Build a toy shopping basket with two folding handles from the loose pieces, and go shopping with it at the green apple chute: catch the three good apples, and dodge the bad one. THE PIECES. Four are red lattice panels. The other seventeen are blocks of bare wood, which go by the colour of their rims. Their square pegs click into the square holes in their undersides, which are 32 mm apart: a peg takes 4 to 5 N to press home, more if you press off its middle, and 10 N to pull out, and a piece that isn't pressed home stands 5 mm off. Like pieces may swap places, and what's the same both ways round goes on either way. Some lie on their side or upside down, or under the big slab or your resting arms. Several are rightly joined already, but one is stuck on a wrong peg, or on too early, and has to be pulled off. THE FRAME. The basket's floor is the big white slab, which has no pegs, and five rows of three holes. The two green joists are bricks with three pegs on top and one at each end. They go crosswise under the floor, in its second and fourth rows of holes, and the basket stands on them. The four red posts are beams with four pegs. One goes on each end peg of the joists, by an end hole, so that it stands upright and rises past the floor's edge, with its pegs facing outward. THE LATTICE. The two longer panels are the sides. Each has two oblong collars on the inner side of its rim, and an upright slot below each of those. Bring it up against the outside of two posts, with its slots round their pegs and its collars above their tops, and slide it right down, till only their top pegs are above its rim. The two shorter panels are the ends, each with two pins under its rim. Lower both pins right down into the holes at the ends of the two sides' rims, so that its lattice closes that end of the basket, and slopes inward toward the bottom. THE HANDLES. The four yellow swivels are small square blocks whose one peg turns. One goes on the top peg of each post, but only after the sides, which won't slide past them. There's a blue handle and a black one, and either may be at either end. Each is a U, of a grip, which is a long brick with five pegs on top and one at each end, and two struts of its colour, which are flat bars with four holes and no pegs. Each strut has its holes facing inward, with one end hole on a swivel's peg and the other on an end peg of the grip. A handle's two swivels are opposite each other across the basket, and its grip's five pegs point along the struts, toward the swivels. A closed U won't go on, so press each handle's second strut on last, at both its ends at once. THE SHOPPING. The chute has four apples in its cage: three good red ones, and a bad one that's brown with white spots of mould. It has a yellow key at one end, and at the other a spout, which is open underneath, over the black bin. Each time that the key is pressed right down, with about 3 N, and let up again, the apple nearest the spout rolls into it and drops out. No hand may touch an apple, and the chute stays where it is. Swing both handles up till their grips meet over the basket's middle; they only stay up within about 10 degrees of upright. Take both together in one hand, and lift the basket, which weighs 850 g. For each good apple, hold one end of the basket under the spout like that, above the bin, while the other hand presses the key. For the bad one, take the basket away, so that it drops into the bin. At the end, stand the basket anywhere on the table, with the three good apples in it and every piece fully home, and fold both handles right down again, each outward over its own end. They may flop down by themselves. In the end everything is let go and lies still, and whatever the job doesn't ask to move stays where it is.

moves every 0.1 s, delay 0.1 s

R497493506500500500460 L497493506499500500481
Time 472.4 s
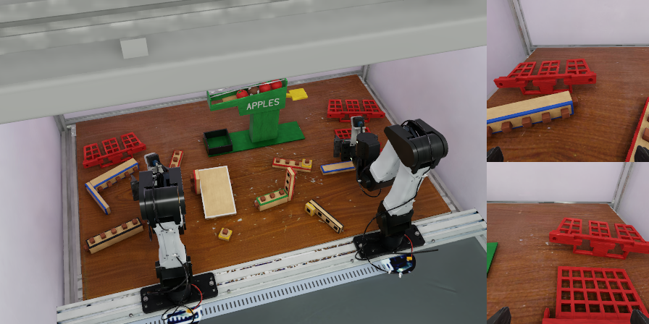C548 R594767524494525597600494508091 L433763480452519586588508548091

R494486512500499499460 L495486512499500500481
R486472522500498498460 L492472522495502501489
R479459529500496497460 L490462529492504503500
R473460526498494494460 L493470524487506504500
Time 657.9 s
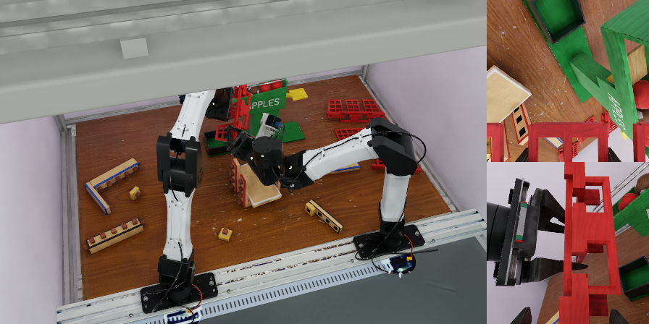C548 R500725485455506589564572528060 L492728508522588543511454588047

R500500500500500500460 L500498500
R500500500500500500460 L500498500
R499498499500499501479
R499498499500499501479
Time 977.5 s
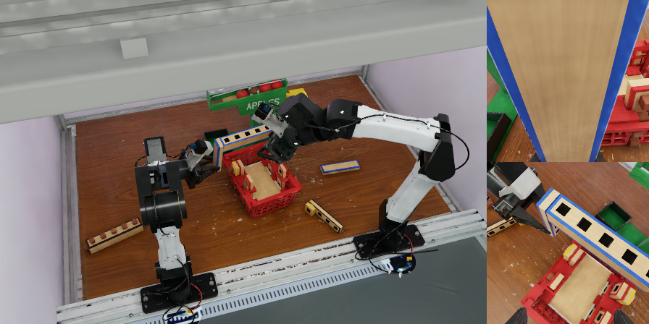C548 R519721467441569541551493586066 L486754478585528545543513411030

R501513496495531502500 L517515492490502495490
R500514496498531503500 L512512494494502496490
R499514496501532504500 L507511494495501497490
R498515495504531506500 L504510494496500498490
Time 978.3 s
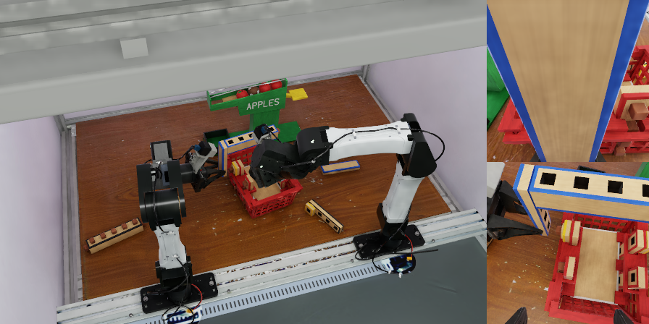C548 R517734457462569561586502551066 L490756478586527542543504410030

R493533499518517509500 L504509492496501499490
R493529503517512509500 L504509492496501499490
R493513504513508508500 L504509492496501499490
R494508506511504506500 L504509492496501499490
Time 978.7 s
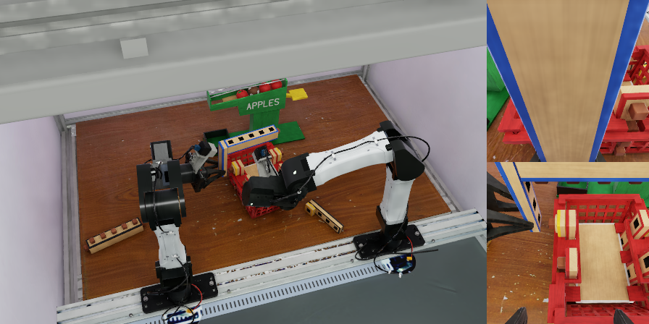C548 R516746455468560573592502539066 L490757477586527542543504410030

R494507507510502504500 L503508493496501499490
R497512507510500501500 L502505495
R497511507510500499500 L501503497
R497507506509500499500 L501503497
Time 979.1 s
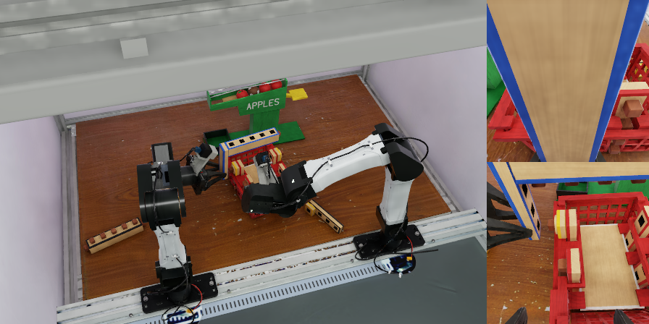C548 R515750456466556576593505537066 L490758476587528541542502409030

R497505507509499498500 L501503497
R498506507508499497500 L501503497
R500508508508498496500 L501503497
R499507509508499496500 L501503498
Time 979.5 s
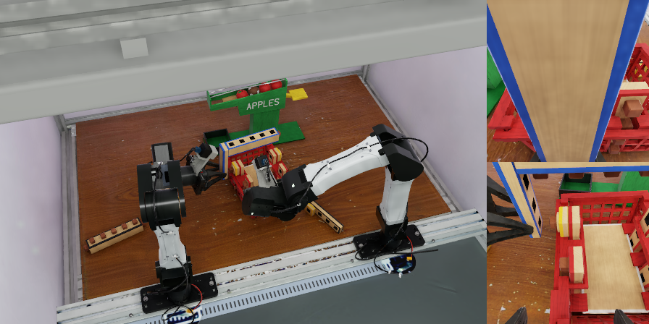C548 R514753456464554576592505539066 L490758476587528541542502409030

R500506509508499496500 L501502498
R500502507507500497500 L501502498
R500500506507500497500 L501501498
R501499506506500497500
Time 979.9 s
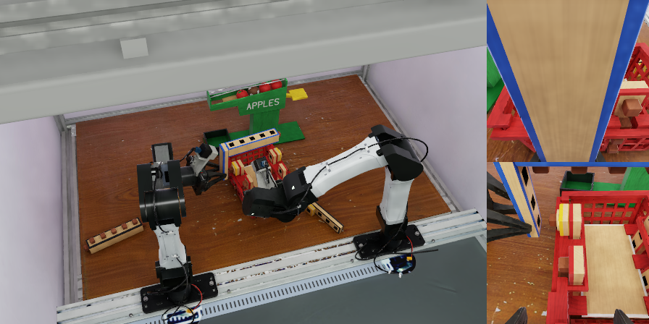C548 R514755457464554576591504541066 L490758476587528541542501409030

R501499506506501497500
R502499506506501497500
R502499505506501497500
R502499505506501497500
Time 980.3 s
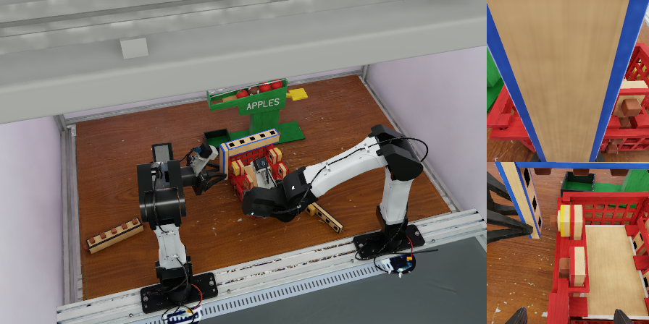C548 R514755457463553576591503541066 L491758476587528541542501409030

R502499505506501497500
R502499505506501497500
R502499505506501497500
R502499504505501498500
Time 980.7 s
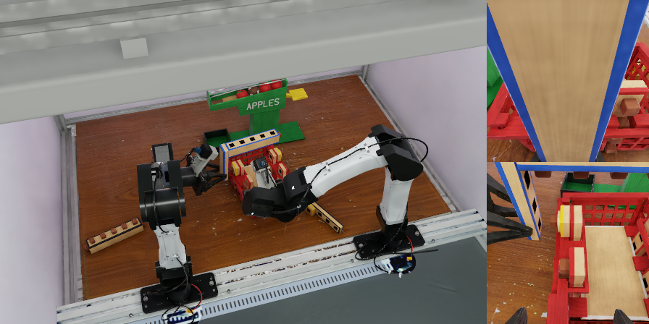C548 R514755457463553577591503541066 L491759476587528540542500409030

R501501503504501498500
R501502502503501498500
R500503501
R500502501
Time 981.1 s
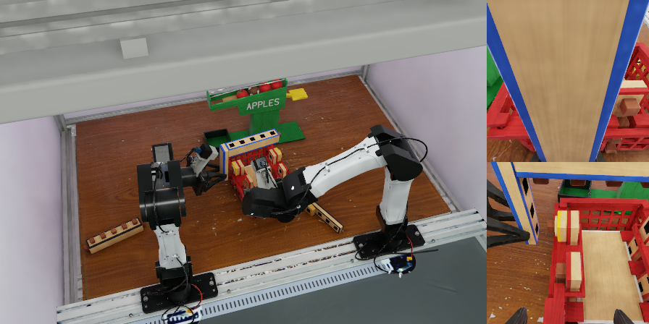C548 R514754458464551579591501541066 L491759476587528540542500409031

hold
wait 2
R499503504 L501501503
R497505507 L503502506500500498490
R494508512500500500500 L503502508
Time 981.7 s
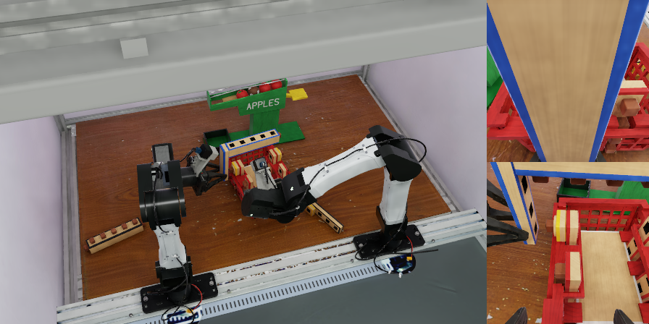C548 R514755459465550579591499541066 L491759476587528540542500409031

R492511516 L503502510500499497490
R490514517499499501500 L501499508
R488514515498498501500 L500498506
R488511508497497502500 L499497504
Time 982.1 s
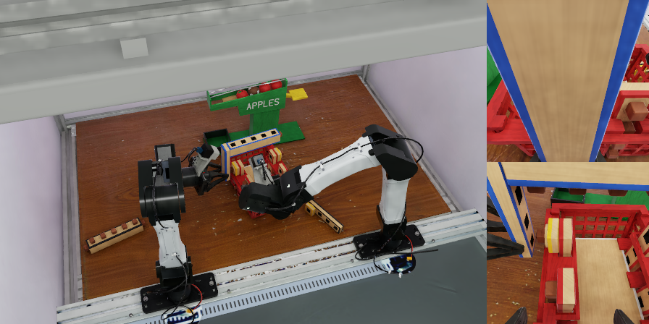C548 R513757465467549581592498539066 L492760477588527540542498409031

R488509505497496502500 L499498504
R489509504497496502500 L500498503
R490510504497497501500 L500498503
R492509502497497501500 L500499502
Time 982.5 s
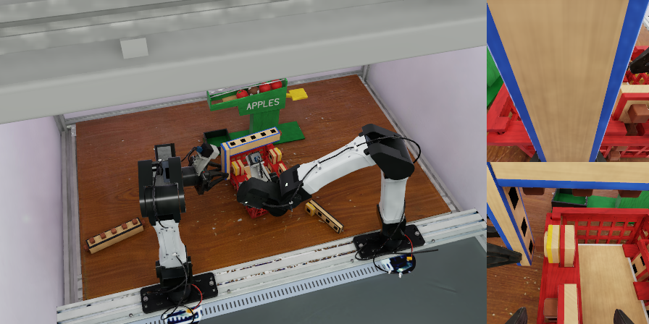C548 R511759468466548581592499539066 L492760477587527540542498409031

R492509501496497501500 L499499502
R492508502496497502500 L499499502
R493508502496497501500 L499499502
R494509502497498501500 L499499502
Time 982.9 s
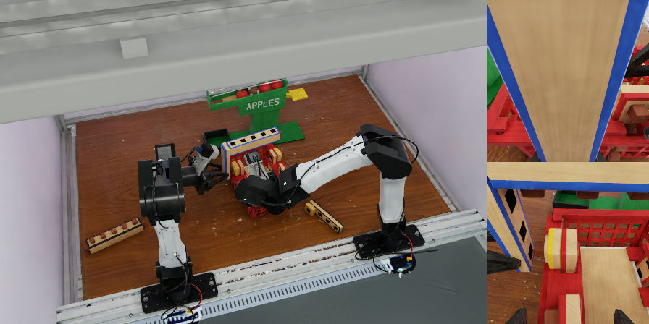C548 R510760470466549580592499540066 L492760477588527540542498409031

R493509501497497501500 L499499502
R494509499497497501500 L499499502
R495507498497498501500 L499499503
R495506497497498501500 L499499502
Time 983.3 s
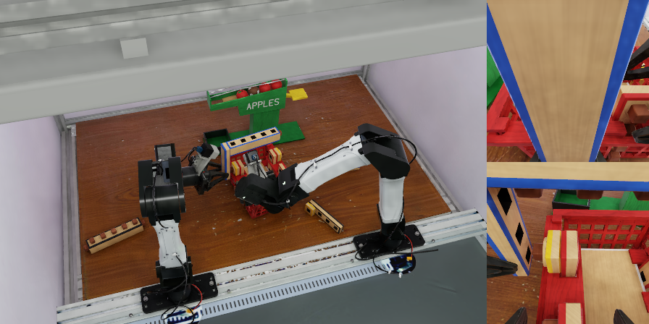C548 R509761471465549580592499540066 L492760478587527540542498409031

R496505497497498501500 L499499502
R496504497497498501500
R496504497497498501500
R496504497497498502500
R495504497497498502500
R496504497497498501500
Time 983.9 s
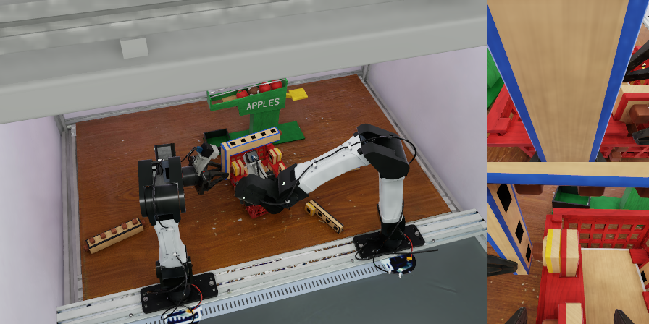C548 R509761471465549580592499540066 L492760478587526541542498409031

R496504497497498501500
R496504497497498501500
R496504497497498501500
R496504497497498501500
R496505497497498501500
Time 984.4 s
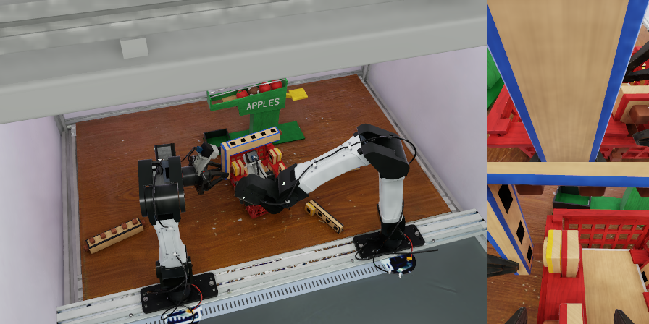C548 R509761471465549580592500540066 L492760478588526540542498409031

R497504497497498501500
R498503498
R499503499
R499502499
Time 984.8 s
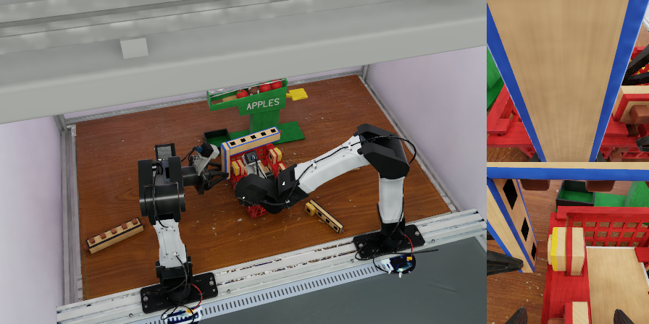C548 R508762471464550579591501541066 L492760478588526540542498409031

R500502499
R500502499
hold
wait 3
R499500500499500500460
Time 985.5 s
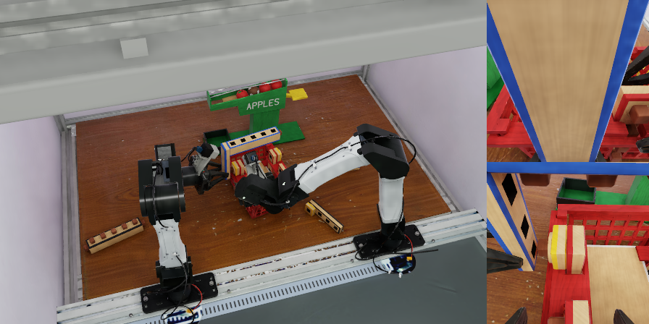C548 R508762471464550578591501542066 L492760478588526540542498409031

R499500500500500500460
R499499500500500500460
R500499501500500500473
R500499501500501500474
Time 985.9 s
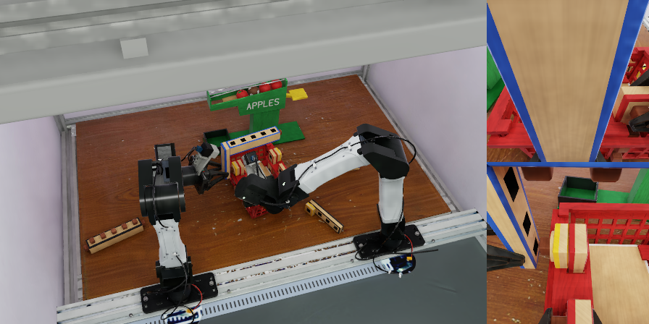C548 R508763470463551578591502542027 L492759478588526541542499409031

R500499501500501500474
R500499501500501500474
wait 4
L501500501499500500504
L501500502
L503500502
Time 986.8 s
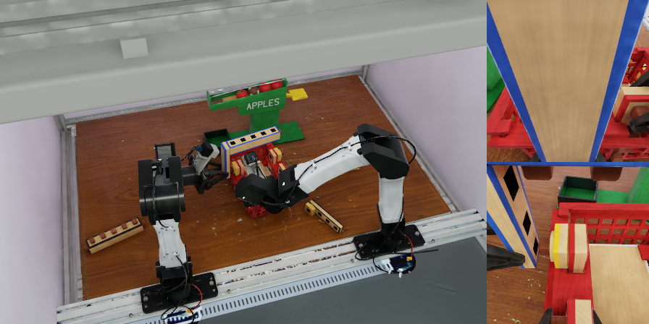C548 R508763470463551578591502542026 L492759478588526541542499409031

L504501502
L505501502
L506502502499500501500
L504502502
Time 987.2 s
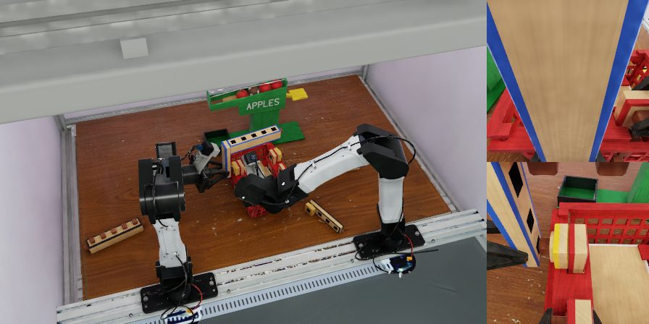C548 R508763470464551578591502542026 L493759479588526540542497409031

L503502502
L503502502
L503502502
L502502502
L502502502
L502502502
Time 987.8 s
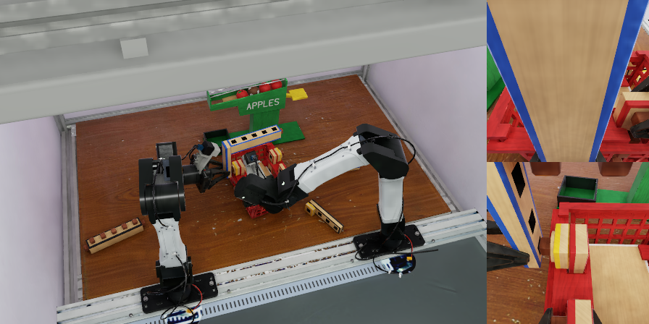C548 R508763470464551578591502541026 L493759479588526540542497409031

L502501501
hold
hold
hold
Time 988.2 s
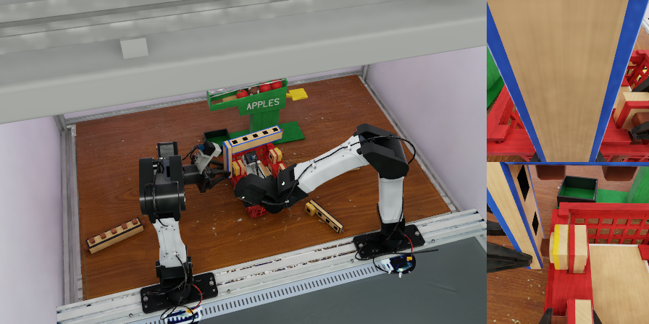C548 R508763470464551578591502541026 L494759479588526540542497409031

R495498496499498502490 L511496502504503501500
R491497493498496503490 L519492502506505500500
R490497492498496503490 L519492501506505499500
R485496488496494505490 L515493500504505499500
R481495484495492507490 L512493498502505500500
